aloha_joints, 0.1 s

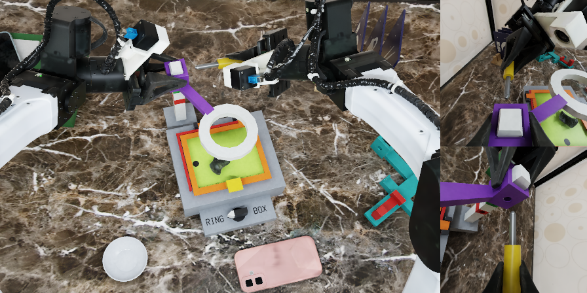R joints 18 111 83 -13 -43 -84, 451 -40 178, 31 82 -47, 69 14 71, 17. L joints -13 107 70 2 56 30, 420 58 186, 24 -92 -31, -97 -25 -1, 34. Camera -3 7 850, 40 -3 -92, 0 -100 4
[-0.231, 1.871, 1.226, 0.042, 0.985, 0.532, 0.36, 0.317, 1.945, 1.454, -0.219, -0.755, -1.470, 0.18]

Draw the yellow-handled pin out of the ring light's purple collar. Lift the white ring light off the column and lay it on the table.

[-0.228, 1.862, 1.230, 0.052, 0.997, 0.535, 0.33, 0.313, 1.932, 1.452, -0.237, -0.780, -1.486, 0.14]
